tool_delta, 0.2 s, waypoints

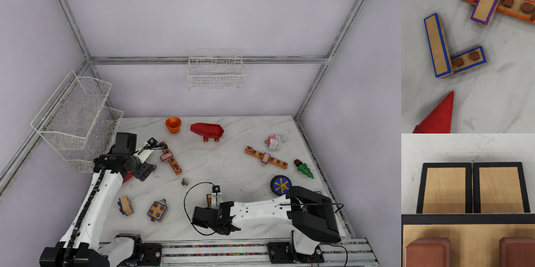R 68 845 279, -3 87 49, 100 0 7, 63. L -243 678 416, -3 85 53, 77 36 -52, 87. Camera 878, 0 76 65, 100 0 0

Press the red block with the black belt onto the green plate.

R498500501500499500525 L463517522492474512501
